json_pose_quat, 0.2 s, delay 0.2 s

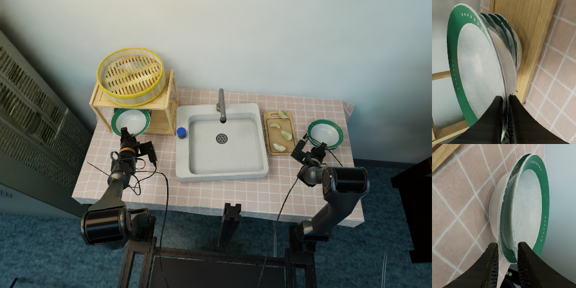R 344 -381 74, 75 -42 -52, 45 -25 85, 16. L 306 377 154, 81 24 -54, -52 -14 -84, 4. Camera -150 25 1024, 46 2 -89, 7 -100 1
{"right": {"position": [0.344, -0.381, 0.074], "rotation": [0.422, 0.752, 0.442, 0.248], "gripper": 0.016}, "left": {"position": [0.306, 0.377, 0.154], "rotation": [0.387, -0.699, 0.529, -0.287], "gripper": 0.004}}

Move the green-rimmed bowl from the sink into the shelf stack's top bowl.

{"right": {"position": [0.344, -0.384, 0.072], "rotation": [0.424, 0.753, 0.439, 0.246]}, "left": {"position": [0.324, 0.392, 0.157], "rotation": [0.401, -0.703, 0.510, -0.292], "gripper": 0.000}}
